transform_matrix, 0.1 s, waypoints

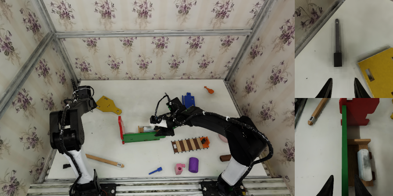R 263 0 97, -5 70 -71, 100 6 -1, 33. L 464 423 67, 53 33 -78, 57 -82 4, 36. Camera -149 59 875, 64 -2 -77, -2 -100 0
right matrix: -0.040 0.998 -0.047 0.263 0.714 0.061 0.698 0.000 0.699 -0.006 -0.715 0.097; gripper: 0.033
left matrix: 0.630 0.566 0.532 0.464 0.463 -0.823 0.329 0.423 0.624 0.039 -0.780 0.067; gripper: 0.036

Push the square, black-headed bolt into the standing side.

right matrix: -0.039 0.998 -0.047 0.264 0.716 0.061 0.696 0.000 0.697 -0.006 -0.717 0.098
left matrix: 0.600 0.589 0.541 0.470 0.440 -0.808 0.392 0.438 0.668 0.003 -0.744 0.064
